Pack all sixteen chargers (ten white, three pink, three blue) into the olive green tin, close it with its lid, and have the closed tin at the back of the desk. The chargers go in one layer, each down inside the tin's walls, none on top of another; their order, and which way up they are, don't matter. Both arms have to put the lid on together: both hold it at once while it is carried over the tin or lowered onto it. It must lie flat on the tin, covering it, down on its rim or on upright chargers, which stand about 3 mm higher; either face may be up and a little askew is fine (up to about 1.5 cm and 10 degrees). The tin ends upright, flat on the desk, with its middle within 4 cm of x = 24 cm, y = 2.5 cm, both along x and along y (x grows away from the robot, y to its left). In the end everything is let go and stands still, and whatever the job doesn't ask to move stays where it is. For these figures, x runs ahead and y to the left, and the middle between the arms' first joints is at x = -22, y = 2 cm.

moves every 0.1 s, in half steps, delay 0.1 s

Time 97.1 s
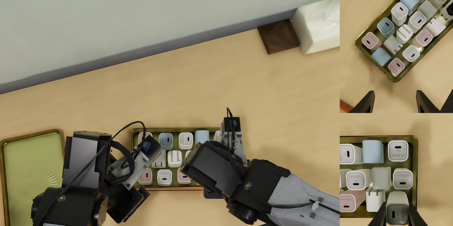C571 R526699285499594534600501501029 L479688278529591528570500429059

R505526498
R502512501
R500506500
R492492506503500503514
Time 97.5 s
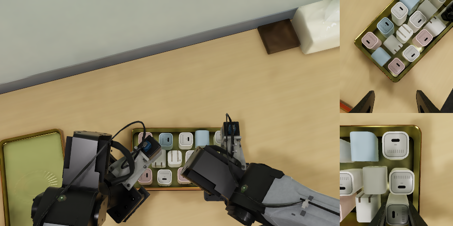C571 R527704285500594533600500501029 L479688278529591528570499429059

R486482510504500506507
R486482510504502506500
R486482510504502506500
R486482510504502506500
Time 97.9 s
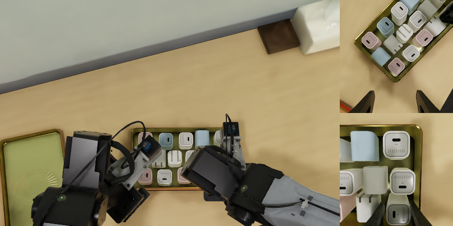C571 R527704285499594533600500501036 L479688278529591528570499429059

R486482510504502506500
R488482511504502506500
R488482511504502506500
R491466508506502506500 L500488506504500499500
R496454501504502506500 L501476511509500499500
R494436504504502506500 L502478511509500499500
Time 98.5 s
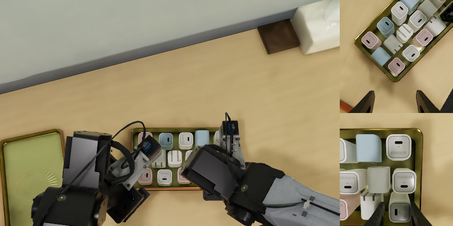C571 R526701285499594534600501502036 L479688278529591528570499429059

R490426511504502506500 L502478511509500499500
R501448504503488503523 L502478511509500499500
R515474494501472498523 L500478513509500499500
R527490482498444493512 L500478513509500499500
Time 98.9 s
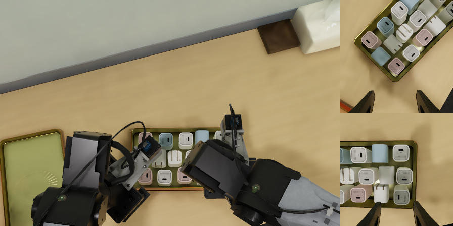C571 R525691285495593535600503504053 L479688278529592528570499429059

R532498475495420490500 L502478511507500498500
R536508468494404487500 L499508504502500501500
R531516464494392487500 L496542494496500501500
R525520464494404487500 L497556490494500500500
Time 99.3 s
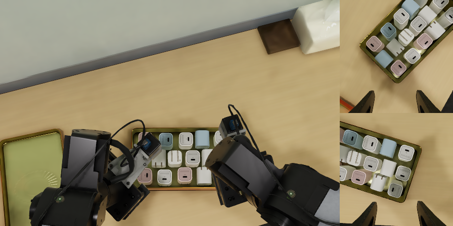C571 R529688284484593533593502537059 L480686280529590532570502429059

R518522466493418489500 L494570479487500502500
R509536474492446491500 L495562477487500502500
R505550479490466492500 L496552480489500502500
R506548483491482495500 L496542482489500501500
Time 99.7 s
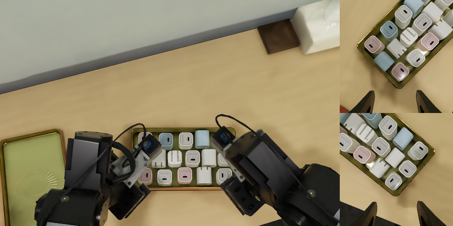C571 R531689281478594526574499567059 L480691281530590533570503429059

R507542486491490497500 L496536482489500501500
R508530488492496497500 L496534480489500501500
R508524490492498497500 L496532482489500501500
R508520490494498498500 L496532482489500501500
